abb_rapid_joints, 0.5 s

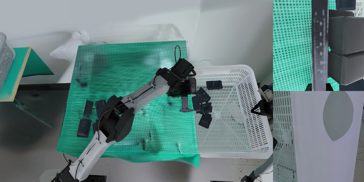R joints -35 146 94 -47 -26 -36, 371 -485 -103, 14 43 -89, 2 -90 -43, 16. L joints -44 151 133 -48 10 -43, 411 -128 20, 17 -40 -90, -9 -92 39, 18. Camera 4 4 850, 45 10 -89, 5 -99 -9
T_ROB_R: MoveAbsJ [-35.2,145.5,93.8,-46.6,-25.9,-36.4], vmax, fine, tool0;
T_ROB_R: g_MoveTo 16.5;
T_ROB_L: MoveAbsJ [-43.9,150.7,132.7,-47.8,9.8,-43.3], vmax, fine, tool0;
T_ROB_L: g_MoveTo 17.9;

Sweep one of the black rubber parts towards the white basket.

T_ROB_R: MoveAbsJ [-35.3,145.4,93.5,-46.3,-26.4,-36.2], vmax, fine, tool0;
T_ROB_R: g_MoveTo 0.0;
T_ROB_L: MoveAbsJ [-48.0,149.7,135.0,-47.0,9.6,-50.4], vmax, fine, tool0;
T_ROB_L: g_MoveTo 0.0;
